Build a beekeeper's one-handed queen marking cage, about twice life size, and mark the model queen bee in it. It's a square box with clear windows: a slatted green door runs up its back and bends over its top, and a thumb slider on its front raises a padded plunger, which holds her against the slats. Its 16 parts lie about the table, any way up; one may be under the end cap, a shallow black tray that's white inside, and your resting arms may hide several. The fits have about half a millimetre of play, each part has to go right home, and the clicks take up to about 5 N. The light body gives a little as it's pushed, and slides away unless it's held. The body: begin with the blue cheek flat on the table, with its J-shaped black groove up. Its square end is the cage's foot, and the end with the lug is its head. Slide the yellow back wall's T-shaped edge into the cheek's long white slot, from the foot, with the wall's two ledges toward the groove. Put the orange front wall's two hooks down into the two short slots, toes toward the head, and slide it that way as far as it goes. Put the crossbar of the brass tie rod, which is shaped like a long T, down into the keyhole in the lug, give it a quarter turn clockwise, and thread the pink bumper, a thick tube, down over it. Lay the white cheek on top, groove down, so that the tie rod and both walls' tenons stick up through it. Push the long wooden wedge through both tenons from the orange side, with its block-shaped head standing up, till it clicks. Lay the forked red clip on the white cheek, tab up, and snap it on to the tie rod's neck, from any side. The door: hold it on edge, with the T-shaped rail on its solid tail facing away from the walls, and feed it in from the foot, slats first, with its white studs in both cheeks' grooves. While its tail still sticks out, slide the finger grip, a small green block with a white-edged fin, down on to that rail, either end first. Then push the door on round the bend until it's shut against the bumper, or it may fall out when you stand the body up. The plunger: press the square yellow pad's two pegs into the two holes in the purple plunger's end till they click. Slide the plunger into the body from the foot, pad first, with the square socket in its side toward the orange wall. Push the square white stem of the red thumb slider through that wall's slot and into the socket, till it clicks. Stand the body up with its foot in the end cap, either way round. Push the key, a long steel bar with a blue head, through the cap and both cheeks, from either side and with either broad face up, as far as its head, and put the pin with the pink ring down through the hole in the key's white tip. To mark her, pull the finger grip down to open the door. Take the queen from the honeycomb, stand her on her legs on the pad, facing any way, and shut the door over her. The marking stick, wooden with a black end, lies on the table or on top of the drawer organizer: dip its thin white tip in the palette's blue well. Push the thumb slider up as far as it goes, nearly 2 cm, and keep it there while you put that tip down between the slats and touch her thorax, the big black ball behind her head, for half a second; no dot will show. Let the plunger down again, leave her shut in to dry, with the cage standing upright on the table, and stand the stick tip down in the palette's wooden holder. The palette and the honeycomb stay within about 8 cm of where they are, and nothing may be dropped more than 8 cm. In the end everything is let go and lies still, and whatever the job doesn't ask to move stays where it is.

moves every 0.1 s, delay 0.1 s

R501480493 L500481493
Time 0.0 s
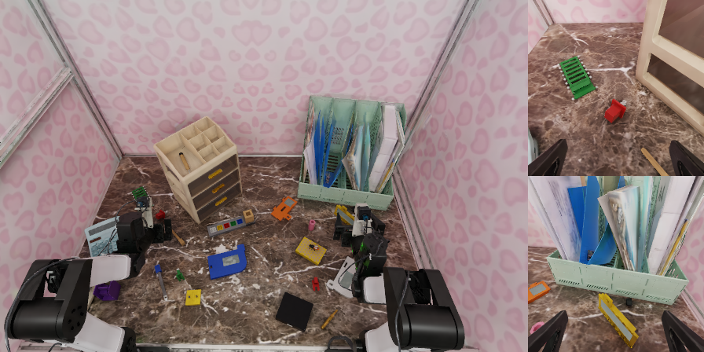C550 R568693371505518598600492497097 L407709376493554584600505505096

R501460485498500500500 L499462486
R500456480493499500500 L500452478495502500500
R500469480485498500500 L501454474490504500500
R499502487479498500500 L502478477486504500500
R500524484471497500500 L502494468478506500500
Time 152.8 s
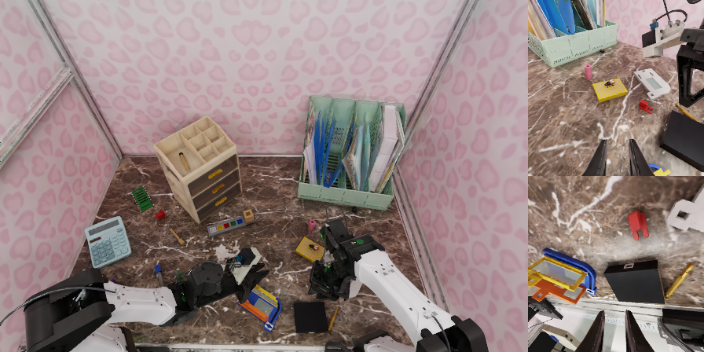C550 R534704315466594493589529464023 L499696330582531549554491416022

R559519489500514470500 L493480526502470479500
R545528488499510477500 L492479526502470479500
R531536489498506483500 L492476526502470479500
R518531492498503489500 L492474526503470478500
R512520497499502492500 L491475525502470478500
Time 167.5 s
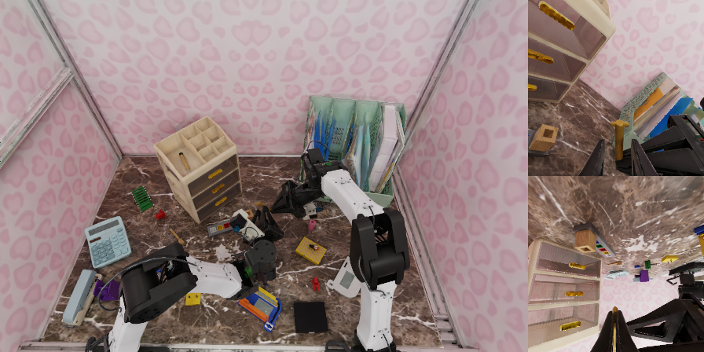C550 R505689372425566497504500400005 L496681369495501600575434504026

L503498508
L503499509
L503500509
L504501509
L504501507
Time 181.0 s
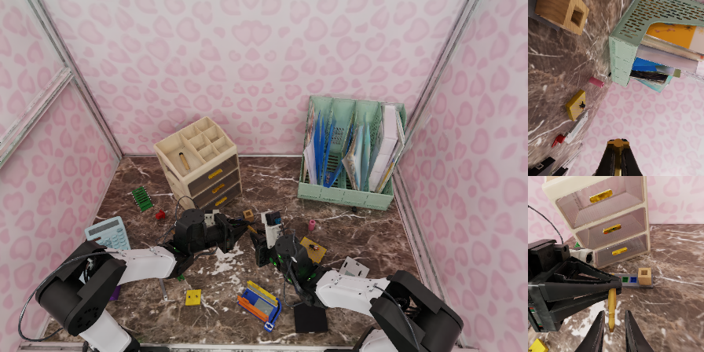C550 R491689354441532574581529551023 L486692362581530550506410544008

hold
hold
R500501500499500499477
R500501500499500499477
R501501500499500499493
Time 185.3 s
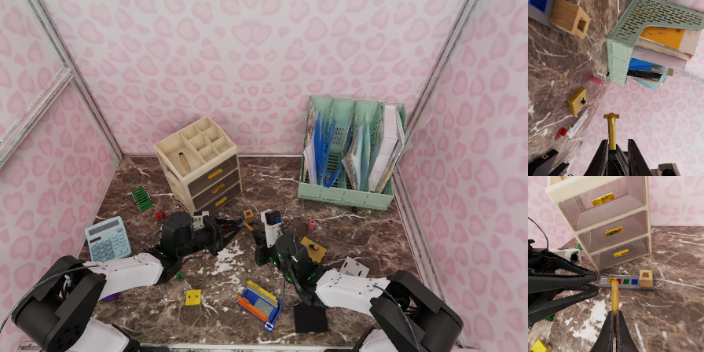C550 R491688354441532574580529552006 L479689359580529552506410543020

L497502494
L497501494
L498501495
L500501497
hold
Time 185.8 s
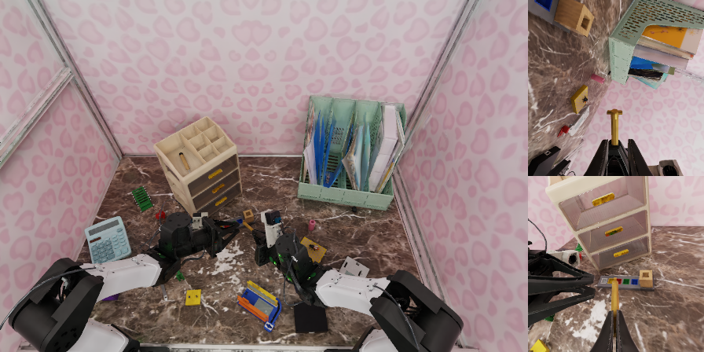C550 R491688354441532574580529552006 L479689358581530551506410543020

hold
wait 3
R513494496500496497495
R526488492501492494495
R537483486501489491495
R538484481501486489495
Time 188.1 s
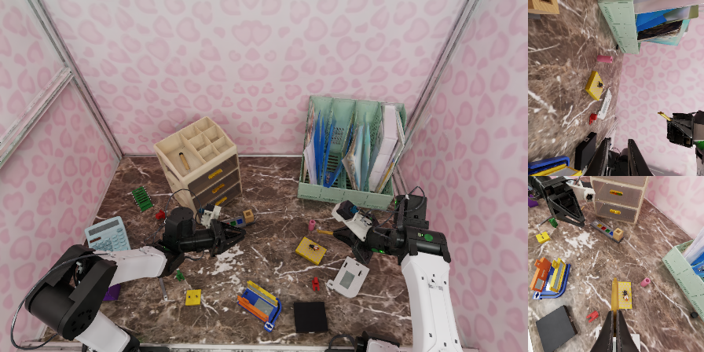C550 R544667339435562544553496585006 L484692354592529527528404510020

R467519453474490502495 L511505493517522507500
R464522457472496501495 L512505492517522507500
R476519467476500501495 L509504494512517505500
R478519469475504501495 L508505493512517505500
R477520471474505500495 L509506492512518506500
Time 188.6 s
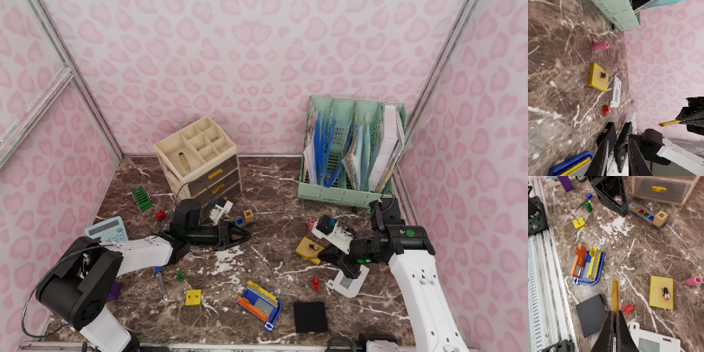C550 R533674328432571520541515590006 L487693352594532512534407484020

R479517474478503500495 L508505494510515505500
R478517474477504500495 L508506493511516505500
R476519474475505499495 L508507491511517505500
R480517477478504500495 L508506492509515504500
R479519476476504499495 L509506491510516505500
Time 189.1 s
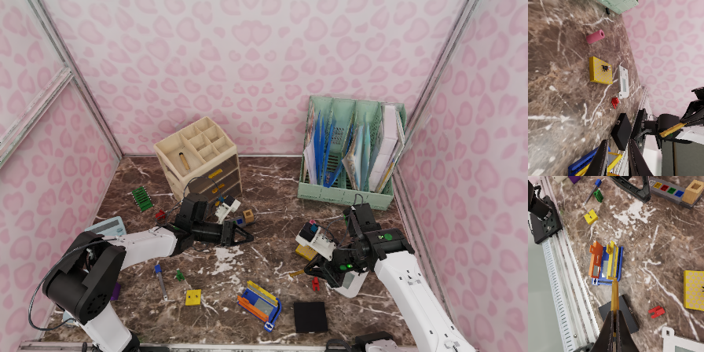C550 R524681320433574504542534584006 L489695351593537502535413465020

R477520475475505499495 L509506490511518506500
R481517477478503499495 L508505492508515504500
R480518475476504498495 L508506491509516505500
R477518475475505498495 L508508489510518506500
R480515476479503499495 L508506491508515504500
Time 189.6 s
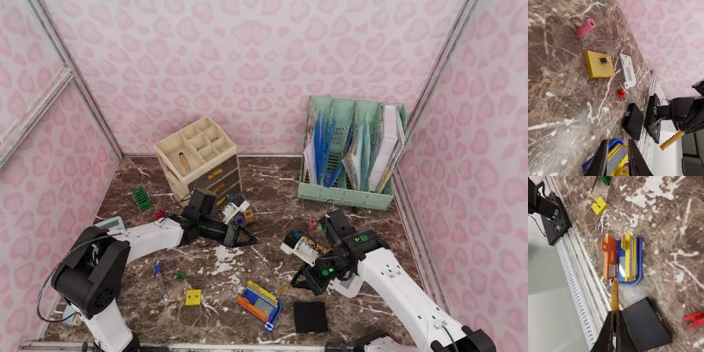C550 R515688315435575489546550573006 L491696350590544492533422447020

R479516475478503499495 L507507490509516505500
R477514475477503499495 L506509489510517506500
R475516472478501496495 L509508490512520507500
R477515473481500494495 L509509490514521508500
R484510478489500491495 L507511488514521509500
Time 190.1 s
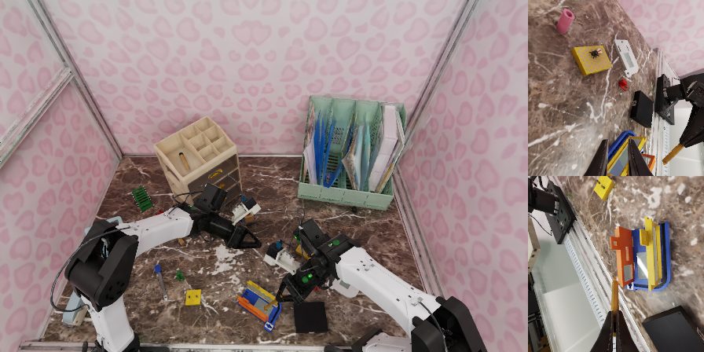C550 R506696308439575474549562561006 L495696348585550481524433429020

R490508481495499488495 L506513488514521510500
R496506486502497484495 L505514488514521510500
R500503491506496482495 L505514489514521510500
R502502494510495480495 L504513488514521510500
R506503493510495478495 L504513489514521511500
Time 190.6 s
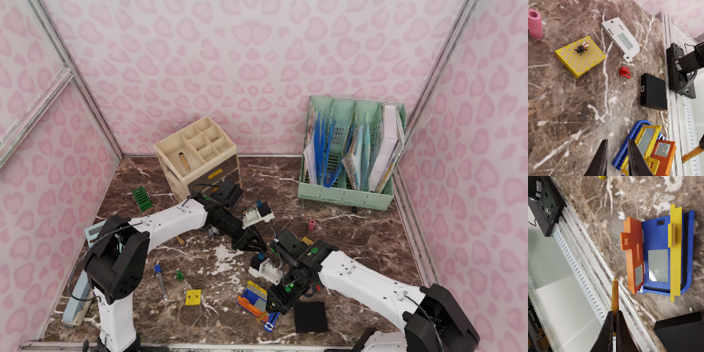C550 R500699303451583473554553566006 L499698345574562473508452413020

R509505492511495476495 L503512489514521511500
R511505493511495476495 L503512490514521511500
R512505493512495476495 L502513490514520511500
R513504494513495475495 L502513490514520511500
R514504494513495475495 L502513490514520511500
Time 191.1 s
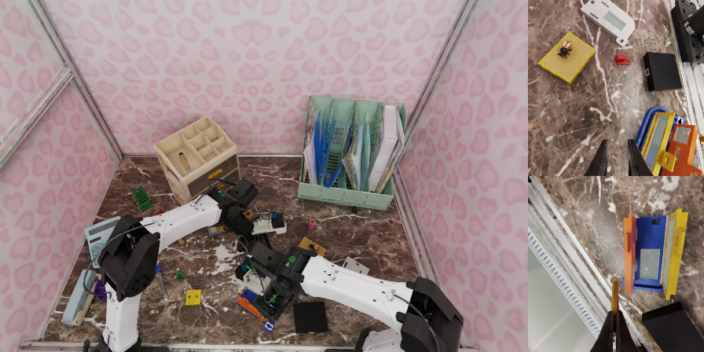C550 R498701301474596486556527579006 L502700343561574471488472405020

R514503495513495475495 L503513491514520511500
R516506497509497480495 L500511493509515509500
R516507498506499485495 L497509495504509507500
R517508499503501489495 L495508497500504506500
R515508497501500491495 L496506498498502505500
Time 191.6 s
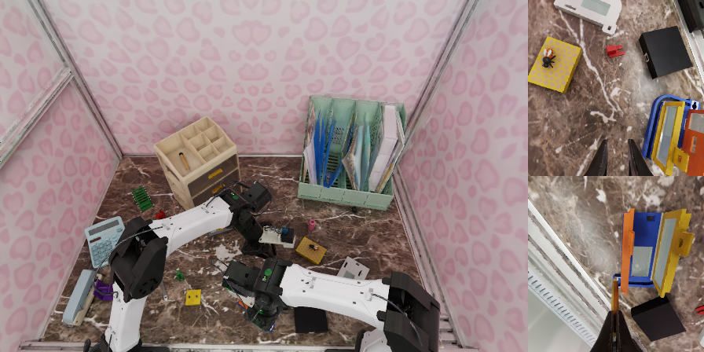C550 R497703301492600499553505584006 L504702341550582473471487405020

R514511495500500491495 L498505498498501504500
R514513494499499491495 L498505498498500503500
R514512493498500492495 L498504497498500502500
R513508494498500493495 L499502498
R513505494498500493495 L500501498
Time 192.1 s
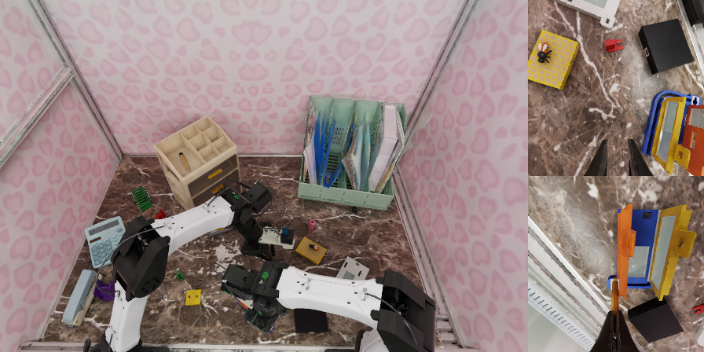C550 R498706301495600501554502584006 L503703341547583472470485406020

R513504494498500493495 L500501499
R513504493498499493495
R513504493498499493495
R512504494498500494495
R511503495498500495495
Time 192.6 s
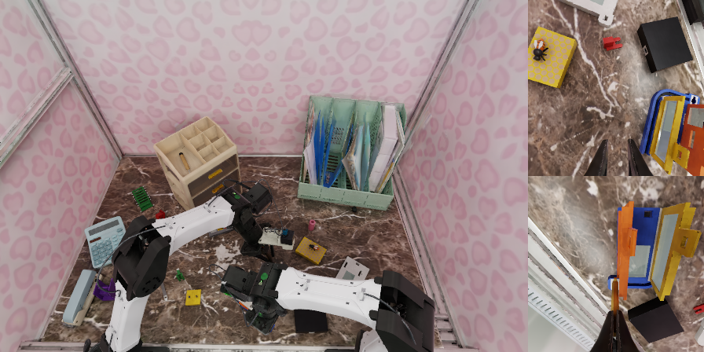C550 R499706301497600501553501585006 L503704340547584471470484406020

R508502497499500497495
R504500498
hold
hold
hold
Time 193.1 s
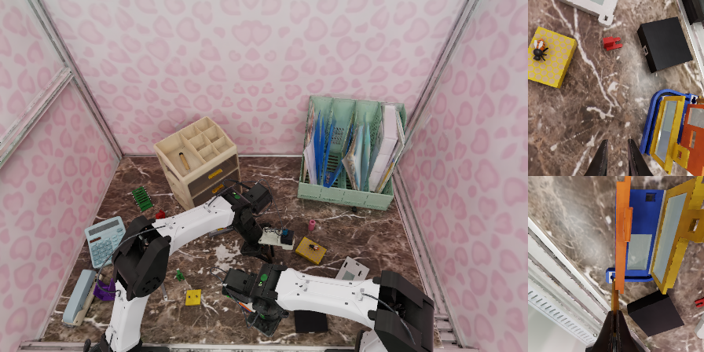C550 R501707299501600499553500585006 L503704340547584471470484406020

hold
R499502500
R499505499501501501495
R498507498501501502495
R497505499501501503495
R495501501501501503495
R494499502501501503495
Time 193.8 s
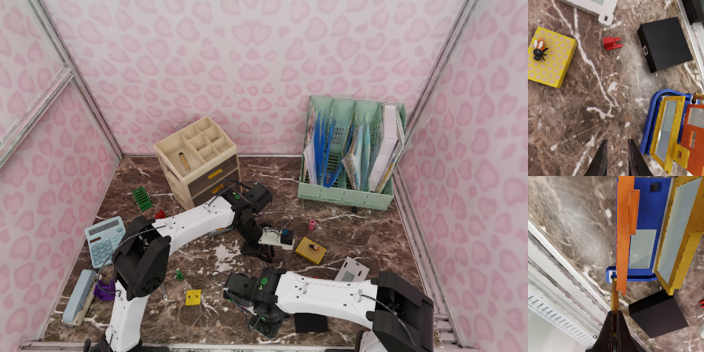C550 R502710298502600499554499584006 L503704340547584471470484406020

R494498502501501503495
R494498502501500503495
R494497502501500503495
R495498502
R496498502
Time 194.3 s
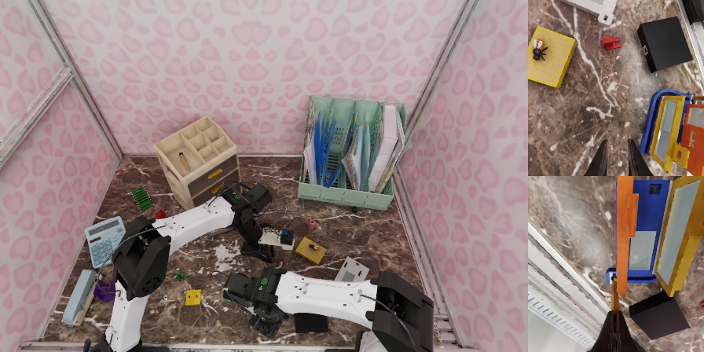C550 R502710299501600500554500584006 L503704340547584471470484406020

R498498501
R499498500
R500498500
R500498500
hold
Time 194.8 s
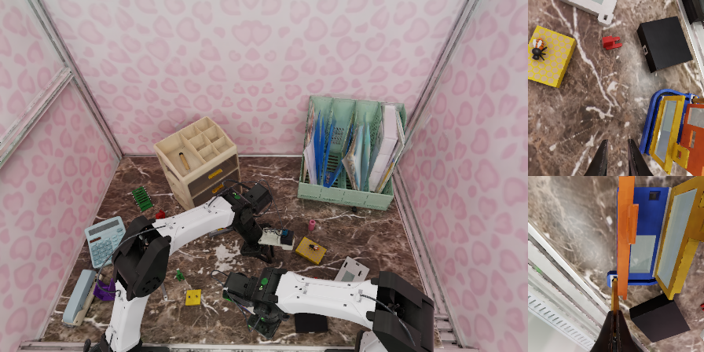C550 R501709299500600500554500584006 L503704340547584471470484406020

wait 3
R500501500
R501503500
R501504500
R500505500
R500506500
R501507500
R502508499
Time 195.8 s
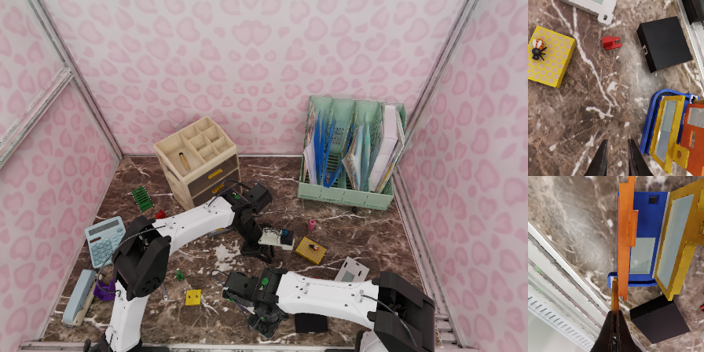C550 R500709299499600501554500584006 L503704340547584471470484406020

R503509499
R503509499
R503508499
R503508499
R504508499
R504508499
R504508499
R504508499
R504507499
R504505497499500499495
R505503496
R505501494498500499495
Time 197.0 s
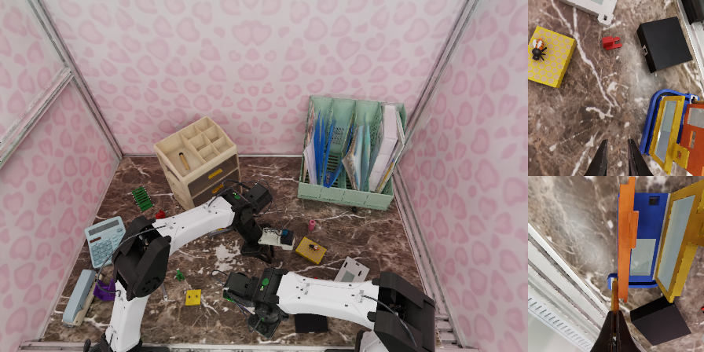C550 R500710299498600501554500584006 L503704340547584471470484406020

R504499493497500499495
R504499495
R504499498498501499495
R503499496498500500495
R502499493497500500495
R501500495
R501501498498501501495
R501503499499501500495
R501504500
R502506501
R503508502500501498495
R503507501
R502507500
R503508500
R503507501
R503507501
R503507501
R503507500
R503507500
R504506499
R504504498498501497495
R505503497497501497495
R506501496497501497495
R504501496496501498495
R503501495496501498495
R503501499498501498495
R503500502499502499495
R503500502
R501502499
R499503497498500500495
R500504497
R501505499
R503507500499501499495
R504508500500500498495
R504508499
R504508499
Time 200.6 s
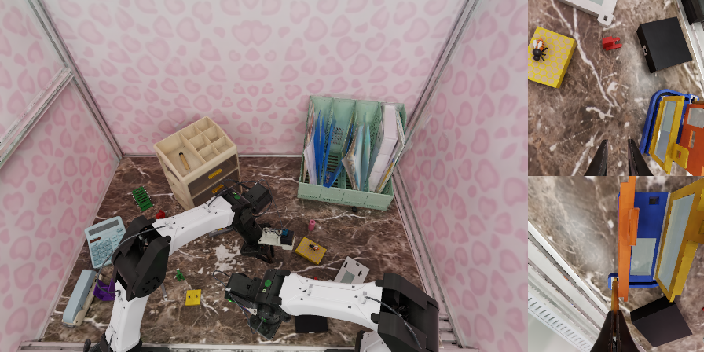C550 R500710299497600501554501584006 L503704340547584471470484406020

R504508500
R504508500
R504508500
R504508500
R504508500
R504508500
R501501499499501499495
R499494499498501500495
R499494499
R498494499
R498494500
R497494500
R496494501
R496494501
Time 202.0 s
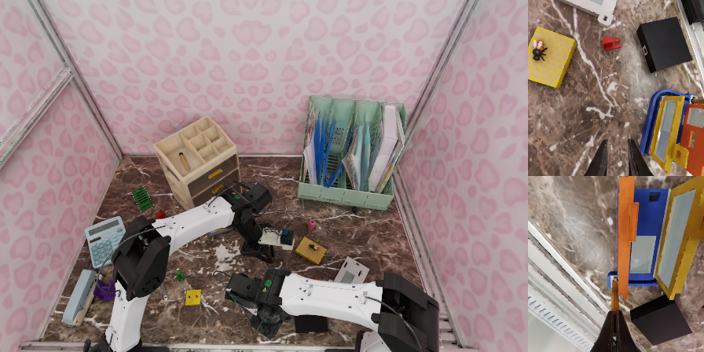C550 R501710299497600501554501584006 L503704340547583471470484406020

R496495500
R498497499
hold
hold
hold
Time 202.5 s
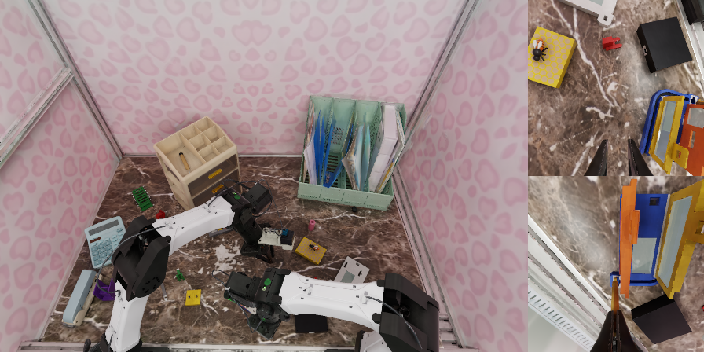C550 R500708298496600500554502584006 L503704340547583471470484406020

R501501502501500499495
R502502504
R502502503
R502502503
R502502502
R502502502
R502502502
R502502502
R502502502
R501502502
R501501501
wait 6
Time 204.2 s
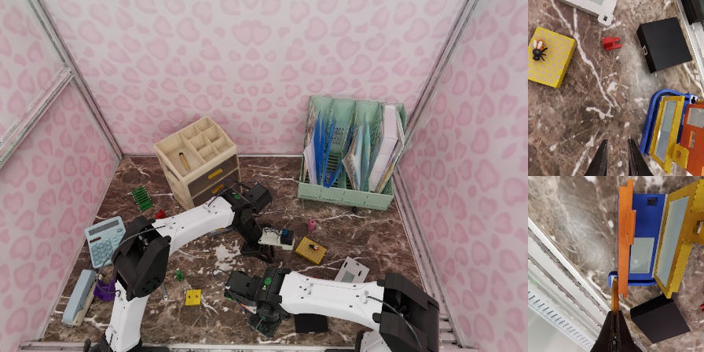C550 R500708299497600501555501584006 L503704340547583471470484406020

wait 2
R501502499
R502502499500500499495
R502503499
R503503499500500498495
R503505499
R503507499
R502507499
R501507499
R500505499
R500505499
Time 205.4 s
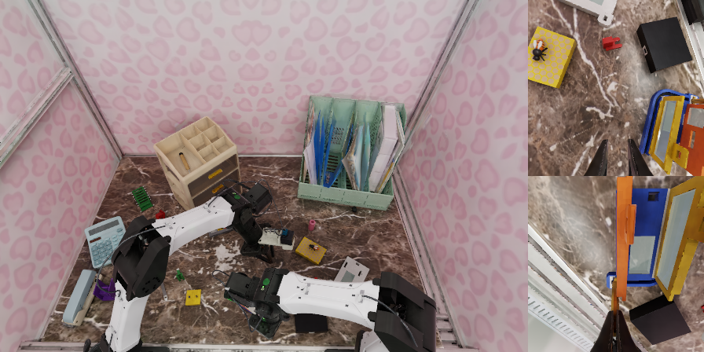C550 R501710299499600501555500584006 L503704340547583471470484406020

R500506499
R500507499
R501506500
R501505500
R500503500
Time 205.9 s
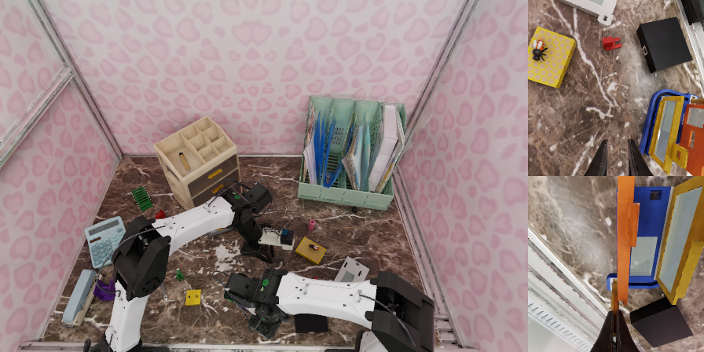C550 R501711299499600500555500584006 L503704340547583471470484406020

R500502499
R500502499
R500502499
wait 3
R501501499500508500495
R501501499499515500495
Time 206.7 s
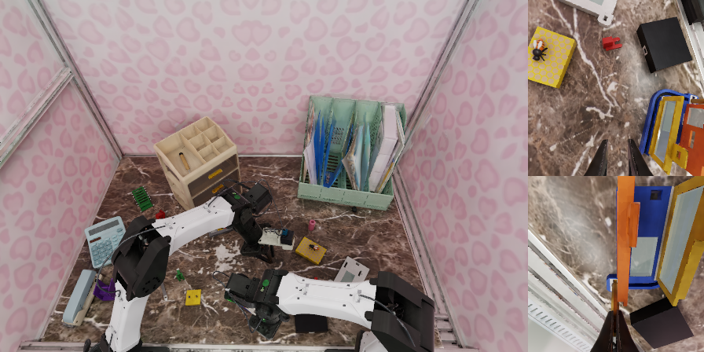C550 R501712299499600501555500584006 L503704340547583471470484406020

R501501499500521500495
R501501499500525500495
R501502499500527500495
R501502499500527500495
R501502499500527500495
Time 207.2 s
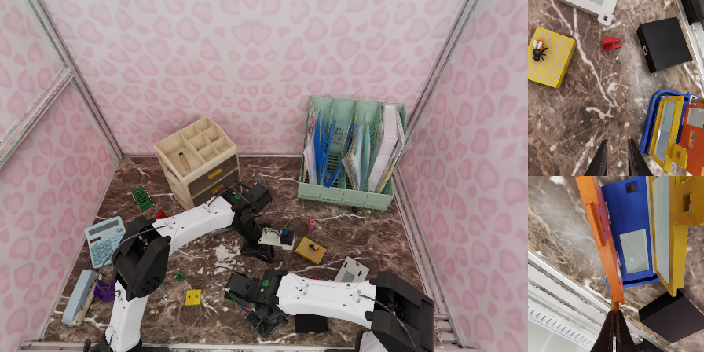C550 R501712299499600501574501568006 L503704340547583471470484406020

R501502499500527499495
R500502499500528499495
R500502499500528499495
R500502499500528499495
R500502499500528499495
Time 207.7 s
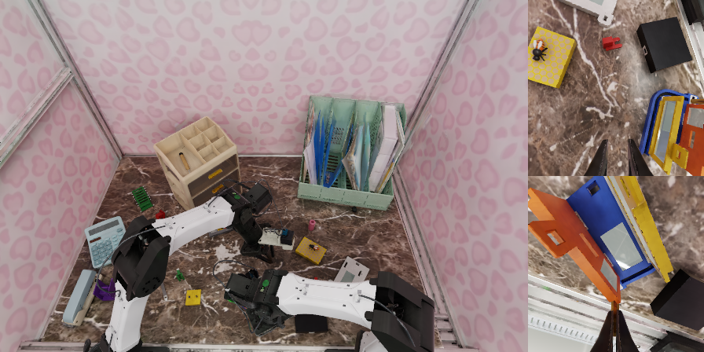C550 R501712299498600501591501541006 L503704340547583471470484406020

R499502500500528499495
R499502500501528499495
R499502500501528499495
R499502500501528499495
R499502500500529499495
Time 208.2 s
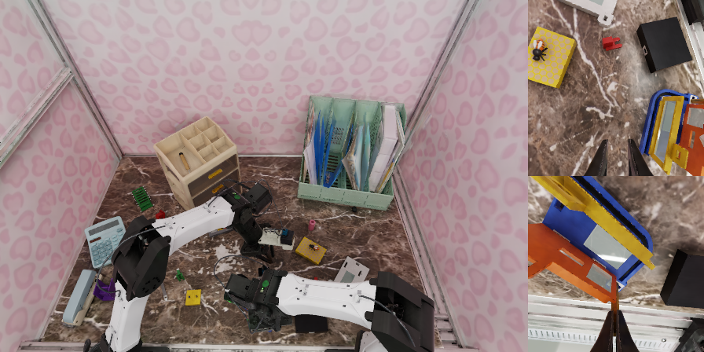C550 R501712299499600501600501509006 L503704340547583471470484406020

R499502500500529499495
R499502500500529499495
R499502500500529499495
R499502500500529499495
R499502500500529498495
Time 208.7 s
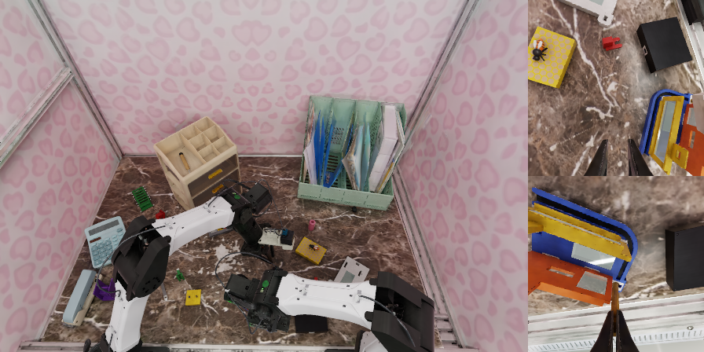C550 R501712300499600501597502476006 L503704340547583471470484406020

R498502500500529498495
R498502500500529498495
R499502500501521499495
R499502500501513499495
R499502500501507499495
